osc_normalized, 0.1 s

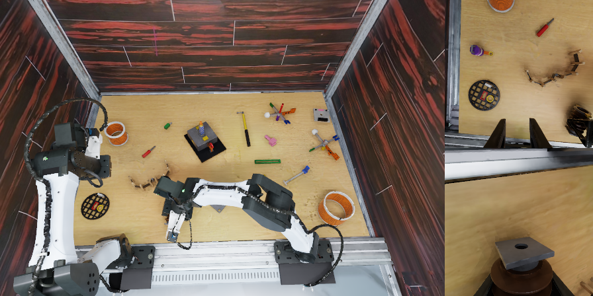R 135 154 27, -9 39 -92, 15 91 37, 49. L 232 343 229, 37 4 -93, 8 -100 -1, 27. Camera -108 -8 936, 50 -3 -86, -3 -100 1

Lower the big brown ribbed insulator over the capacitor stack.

[0.000, 0.003, 0.033, 0.000, 0.000, 0.000, 0.86, 0.030, -0.031, 0.028, -0.019, -0.035, -0.061, -0.35]
